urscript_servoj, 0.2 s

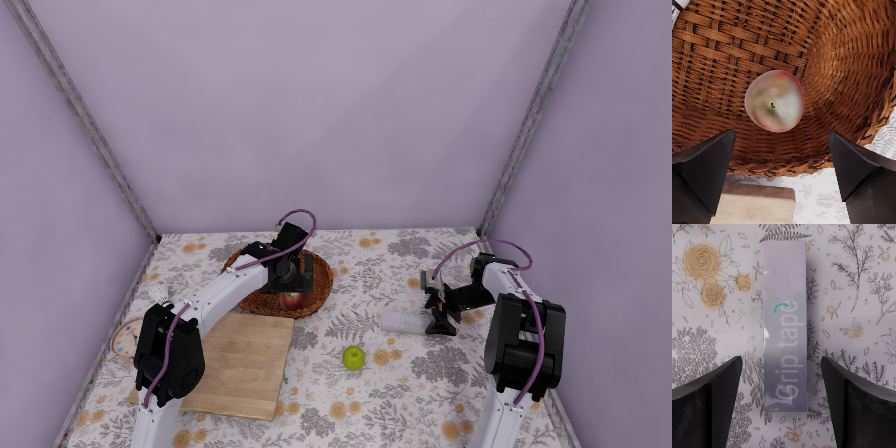R joints -16 119 87 -66 -50 -99, 379 -303 71, 13 76 -64, 98 -18 -2, 69. L joints -31 128 114 -50 -14 -26, 456 64 106, 50 -2 -87, -2 -100 1, 81. Camera -75 -62 885, 71 0 -71, -2 -100 -1
servoj([-0.2852, 2.0793, 1.5192, -1.1530, -0.8703, -1.7282]) # right
rq_move(44) # right
servoj([-0.5328, 2.2418, 1.9977, -0.8669, -0.2376, -0.4597]) # left
rq_move(7) # left

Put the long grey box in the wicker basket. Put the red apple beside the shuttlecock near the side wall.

servoj([-0.2851, 2.0796, 1.5213, -1.1517, -0.8629, -1.7263]) # right
rq_move(46) # right
servoj([-0.5314, 2.2442, 1.9670, -0.8779, -0.2576, -0.4886]) # left
rq_move(8) # left
